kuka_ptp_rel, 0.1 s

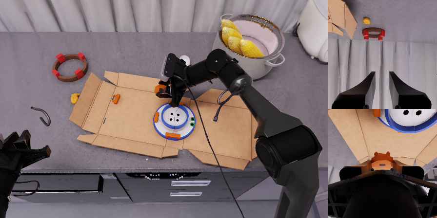R joints 19 117 -101 45 60 -78, 429 -10 121, 18 68 -71, -98 20 -6, 40. L joints 8 34 -32 3 27 -3, 231 339 203, 91 16 -39, -17 98 0, 20. Camera -8 -2 711, 52 -2 -85, -3 -100 0

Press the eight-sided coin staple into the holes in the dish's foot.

R: PTP_REL {A1 -0.92, A2 -2.08, A3 3.35, A4 0.71, A5 0.51, A6 -1.73}
R: GRIP(0.0)
L: GRIP(19.2)
